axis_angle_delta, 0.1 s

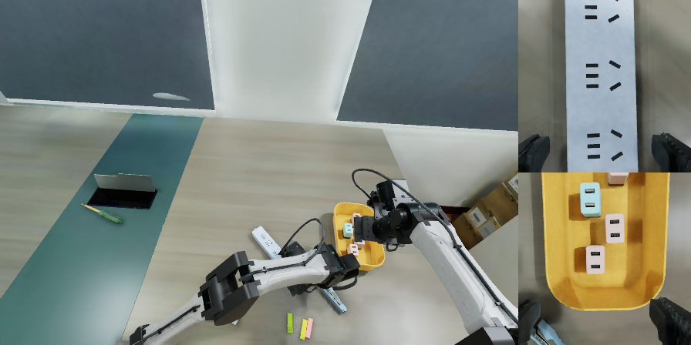R 317 -282 181, 35 -2 -94, -6 -100 0, 69. L 248 -77 39, 39 26 -88, 64 -77 6, 62. Camera -80 39 838, 69 2 -73, 7 -100 3

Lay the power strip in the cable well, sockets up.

right position: 0.0 0.0 0.0; gripper: 7.0
left position: 0.9 0.6 -1.1; rotation: 0.03 0.07 1.00 1.0; gripper: 6.2
